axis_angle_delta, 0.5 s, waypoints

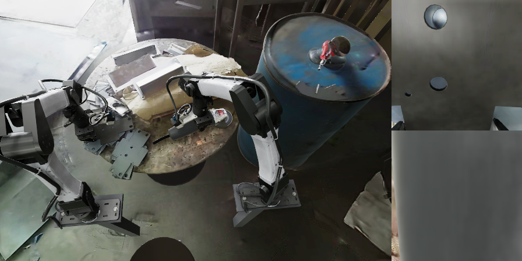R 315 -92 26, -4 4 -100, 94 33 -2, 51. L 309 342 30, 3 -1 -100, -97 -24 -3, 65. Camera -178 -44 848, 49 -3 -87, -8 -100 -1

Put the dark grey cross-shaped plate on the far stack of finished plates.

right position: -0.9 -0.4 -1.5; rotation: -0.50 0.84 0.21 2.4; gripper: 1.1
left position: -0.7 0.3 -1.0; rotation: 0.27 0.96 0.06 2.8; gripper: 2.4
